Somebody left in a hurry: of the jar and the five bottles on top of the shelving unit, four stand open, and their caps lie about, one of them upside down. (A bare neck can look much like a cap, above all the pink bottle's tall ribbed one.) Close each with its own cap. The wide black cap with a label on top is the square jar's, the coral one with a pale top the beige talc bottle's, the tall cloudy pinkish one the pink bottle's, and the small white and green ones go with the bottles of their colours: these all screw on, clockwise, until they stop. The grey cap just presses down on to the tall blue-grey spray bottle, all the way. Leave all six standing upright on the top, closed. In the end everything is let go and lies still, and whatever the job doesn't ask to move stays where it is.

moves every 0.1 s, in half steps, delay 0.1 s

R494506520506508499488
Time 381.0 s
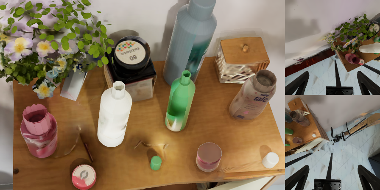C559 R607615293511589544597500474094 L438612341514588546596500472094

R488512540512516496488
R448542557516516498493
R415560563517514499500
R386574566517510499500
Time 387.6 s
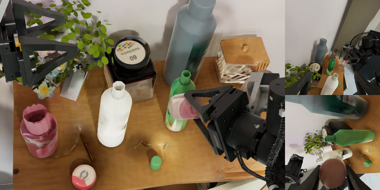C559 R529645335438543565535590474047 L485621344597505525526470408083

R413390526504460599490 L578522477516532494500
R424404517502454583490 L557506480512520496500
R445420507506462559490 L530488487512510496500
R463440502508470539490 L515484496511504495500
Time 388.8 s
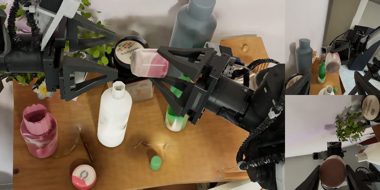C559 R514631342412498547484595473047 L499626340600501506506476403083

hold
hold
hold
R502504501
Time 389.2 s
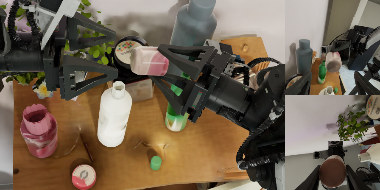C559 R514629342412496547483595475047 L499625340600501506506477403083

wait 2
L506498502502496497500
L511494502504494493500
L517500504503492492500
L517508504500492493500
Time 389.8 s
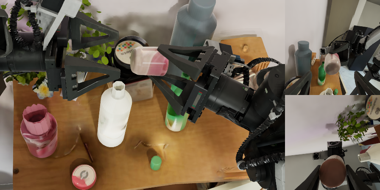C559 R513630342412496547483595475047 L500624340600499505504479402083

L518518505498490496500
L520524506495488497500
L527526503494490498500
L531528504493490500500
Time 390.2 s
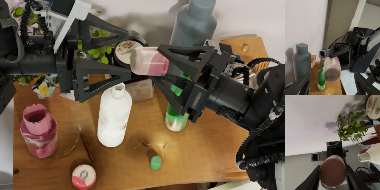C559 R513630342412496547483595475047 L504625340600496506505480402083

L529526503493494500500
L525522502494496501500
L514514504496494499500
L506506506497494501500
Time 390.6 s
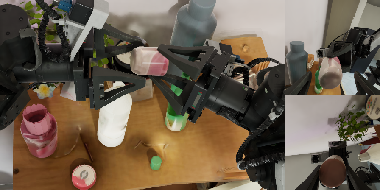C559 R513630342412496547483595475047 L509628339600497506505478403083

L500500507498494499500
L498500506
L498500506
L498500506
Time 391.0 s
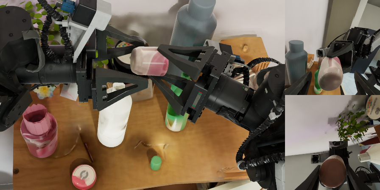C559 R513630342412496547483595475047 L510628339600497506505477403083

L499500504
hold
hold
hold
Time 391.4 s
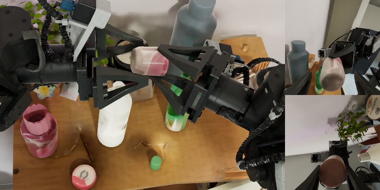C559 R513630342412496547483595475047 L510628340600497508507477403083

L499502497500500500460
L499502497500500500460
L499502497500500500467
L499502497500502500484
